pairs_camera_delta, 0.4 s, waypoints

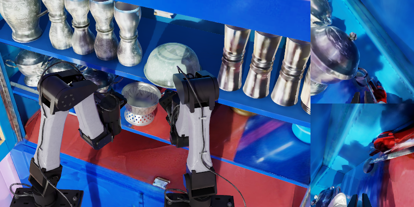R 49 -40 1385, -18 -60 78, 52 61 60, 7. L -158 -47 1355, -13 -67 73, 65 -61 -45, 8. Camera 1013, 0 -74 -67

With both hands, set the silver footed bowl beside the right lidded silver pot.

R: position x=-30 y=-25 z=+22 rotation rx=+3.5 ry=-4.4 rz=-6.0 grip=-7 | L: position x=-16 y=-5 z=+0 rotation rx=+2.2 ry=-1.3 rz=-3.5 grip=-8
